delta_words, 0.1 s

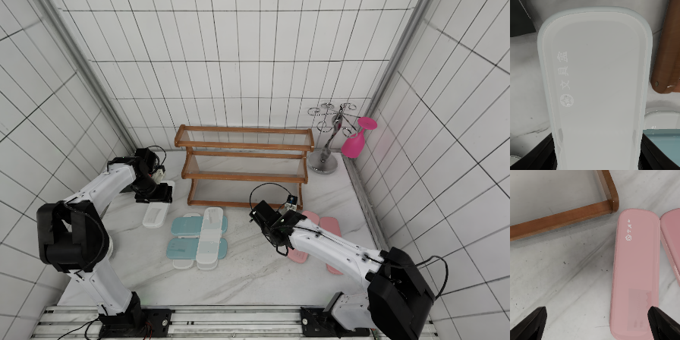R 110 693 319, 24 84 49, 93 -5 -37, 92. L -372 700 437, 1 99 12, 100 -1 0, 72. Camera 791, 0 76 65, 100 0 0

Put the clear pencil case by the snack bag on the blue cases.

R right 23 up 3 away 4 tipleft 3 open 1 L right 5 up 12 near 22 tipaway 2 tipleft 1 close 40
